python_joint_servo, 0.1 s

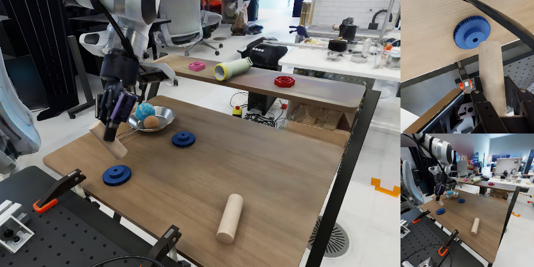R joints -35 56 58 -107 -38 92 -124, 421 122 106, -61 -19 -77, -10 -95 31, 29. Camera 185 -321 401, 65 53 -55, 61 -79 -4
arm.servo_j([-0.609, 0.971, 1.019, -1.859, -0.658, 1.597, -2.156])
arm.gripper.move(0.029)

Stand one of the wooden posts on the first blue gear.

arm.servo_j([-0.563, 1.089, 1.018, -1.695, -0.624, 1.404, -2.413])
arm.gripper.move(0.000)
